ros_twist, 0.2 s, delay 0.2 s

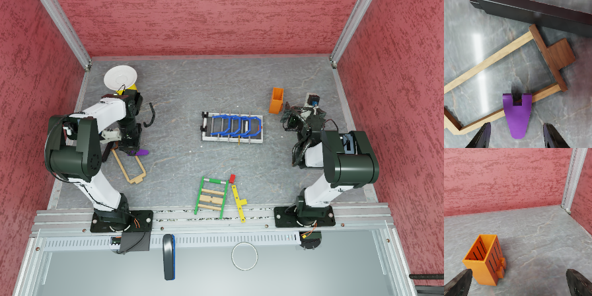R 377 -326 125, 98 -8 -17, -9 -99 -7, 99. L 263 296 43, -7 15 -99, 100 1 -7, 52. Camera -195 -17 917, 46 -2 -89, -3 -100 0

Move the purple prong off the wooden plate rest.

right_twist: {linear: {x: 0.000, y: 0.000, z: 0.000}, angular: {x: 0.00, y: 0.00, z: 0.00}}
right_gripper: {position: 0.099}
left_twist: {linear: {x: -0.007, y: 0.000, z: -0.014}, angular: {x: 0.00, y: 0.01, z: 0.01}}
left_gripper: {position: 0.053}
